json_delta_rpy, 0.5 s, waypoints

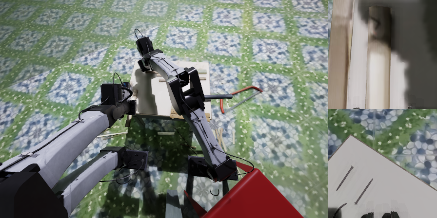R 550 179 14, 54 37 -76, 56 -83 0, 17. L 263 212 29, 48 0 -87, -2 -100 -1, 44. Camera 60 -3 560, 34 7 -94, 9 -99 -4

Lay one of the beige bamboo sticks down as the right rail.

{"right": {"position": {"x": -14.8, "y": -100.6, "z": 99.2}, "rotation": {"roll": -3.8, "pitch": -5.3, "yaw": 16.5}, "grip": 0.39}, "left": {"position": {"x": -8.3, "y": 1.3, "z": -21.9}, "rotation": {"roll": -0.4, "pitch": 5.1, "yaw": 0.0}, "grip": 0.49}}
